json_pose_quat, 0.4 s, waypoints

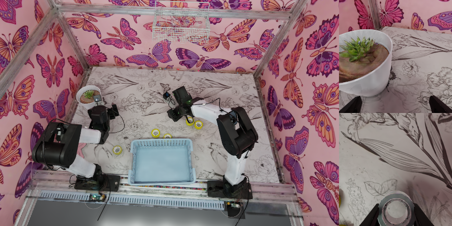R 369 -28 58, 33 37 -87, 74 -67 -1, 44. L 373 345 90, 87 32 -37, 33 -94 -3, 92. Camera -132 -27 893, 52 2 -86, 5 -100 1
{"right": {"position": [0.369, -0.028, 0.058], "rotation": [0.107, -0.884, -0.390, -0.234], "gripper": 0.044}, "left": {"position": [0.373, 0.345, 0.090], "rotation": [0.104, -0.817, -0.132, -0.551], "gripper": 0.092}}

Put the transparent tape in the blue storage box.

{"right": {"position": [0.217, -0.016, 0.156], "rotation": [0.165, -0.767, -0.583, -0.209], "gripper": 0.000}}
